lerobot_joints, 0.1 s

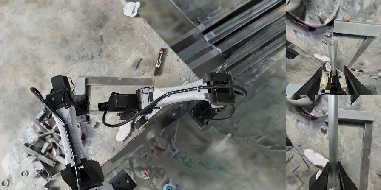R joints 54 101 73 -36 0 0, 250 44 100, 27 37 -89, 81 -59 0, 20. L joints -21 114 106 -87 12 -74, 321 141 141, -15 -16 -98, 80 -59 -3, 51. Camera 91 57 1210, 13 -12 -99, -66 -76 0
{"right_j1.pos": 53.7, "right_j2.pos": 100.9, "right_j3.pos": 73.4, "right_j4.pos": -35.7, "right_j5.pos": 0.3, "right_j6.pos": 0.3, "right_grip.pos": 22, "left_j1.pos": -20.6, "left_j2.pos": 114.4, "left_j3.pos": 105.6, "left_j4.pos": -87.0, "left_j5.pos": 12.2, "left_j6.pos": -73.5, "left_grip.pos": 55}

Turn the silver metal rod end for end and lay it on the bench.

{"right_j1.pos": 53.7, "right_j2.pos": 100.9, "right_j3.pos": 73.4, "right_j4.pos": -35.6, "right_j5.pos": 0.3, "right_j6.pos": 0.4, "right_grip.pos": 0, "left_j1.pos": -21.2, "left_j2.pos": 113.2, "left_j3.pos": 104.2, "left_j4.pos": -85.7, "left_j5.pos": 11.1, "left_j6.pos": -74.4, "left_grip.pos": 55}
